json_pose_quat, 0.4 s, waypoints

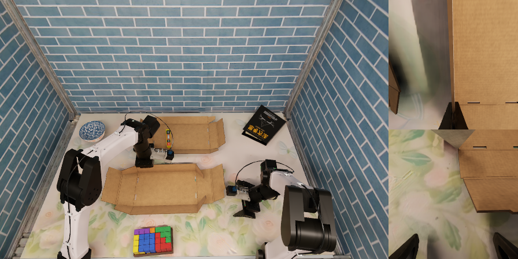R 223 -228 31, 2 62 -78, 100 1 3, 88. L 379 121 60, 1 -3 -100, -100 -2 -1, 3. Camera -119 -62 895, 64 -1 -77, -1 -100 0
{"right": {"position": [0.223, -0.228, 0.031], "rotation": [0.225, -0.662, -0.673, -0.242], "gripper": 0.088}, "left": {"position": [0.379, 0.121, 0.060], "rotation": [0.007, 0.714, -0.700, 0.015], "gripper": 0.003}}

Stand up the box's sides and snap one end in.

{"right": {"position": [0.216, -0.223, 0.031], "rotation": [0.245, -0.664, -0.666, -0.237], "gripper": 0.089}, "left": {"position": [0.368, 0.135, 0.035], "rotation": [0.010, 0.711, -0.702, -0.025], "gripper": 0.000}}
